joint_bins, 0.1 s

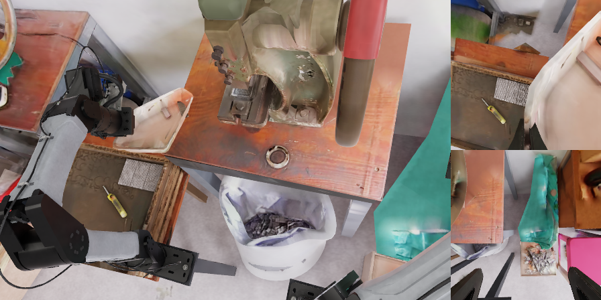R joints -41 90 110 -88 -17 -36, 276 -391 320, 46 -2 -89, -2 -100 1, 92. L joints 22 84 65 -50 -4 11, 300 353 145, 29 20 -94, 22 -97 -13, 5. Camera 43 -188 870, 29 32 -90, 25 -93 -25

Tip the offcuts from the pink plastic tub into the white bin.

128 128 128 128 128 128 255 124 127 132 116 125 127 0
